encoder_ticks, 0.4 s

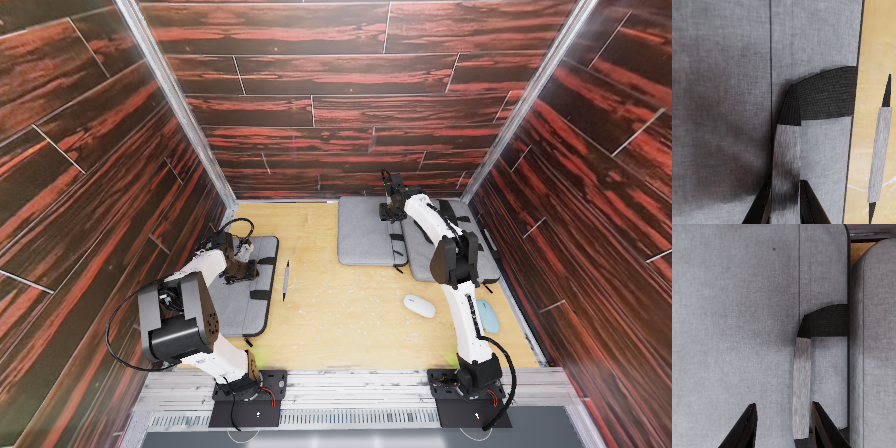R joints 17 144 136 -58 7 16, 563 -160 91, 42 0 -91, -2 -100 -1, 41. L joints 17 97 57 -37 14 13, 325 365 47, 27 -17 -95, 2 -98 19, 18. Camera -46 59 801, 63 0 -78, -1 -100 -1
2238,3682,3595,1390,2125,2229,41,2244,3148,2699,1622,2212,2195,18

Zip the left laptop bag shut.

2219,3716,3657,1350,2128,2231,42,2243,3157,2699,1626,2225,2203,0
